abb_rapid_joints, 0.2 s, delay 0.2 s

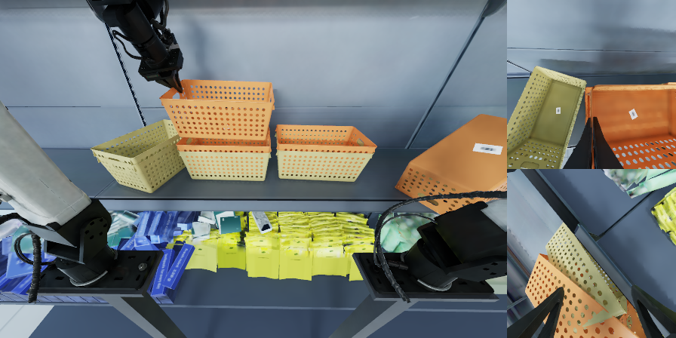R joints -103 119 20 49 -76 79, 103 -585 12, 91 -37 -18, 10 61 -78, 92. L joints -11 87 94 -60 1 -11, 381 231 273, 58 -13 -81, -5 -99 12, 2. Camera -156 2 351, 83 2 -56, 1 -100 -1
T_ROB_R: MoveAbsJ [-103.2,118.6,20.2,48.9,-76.2,78.6], vmax, fine, tool0;
T_ROB_R: g_MoveTo 92.4;
T_ROB_L: MoveAbsJ [-11.4,87.5,94.2,-60.4,0.8,-11.2], vmax, fine, tool0;
T_ROB_L: g_MoveTo 1.8;

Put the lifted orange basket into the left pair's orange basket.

T_ROB_R: MoveAbsJ [-104.5,119.8,20.6,59.7,-77.8,80.2], vmax, fine, tool0;
T_ROB_R: g_MoveTo 92.6;
T_ROB_L: MoveAbsJ [-11.5,87.3,94.3,-60.1,0.6,-11.3], vmax, fine, tool0;
T_ROB_L: g_MoveTo 0.0;
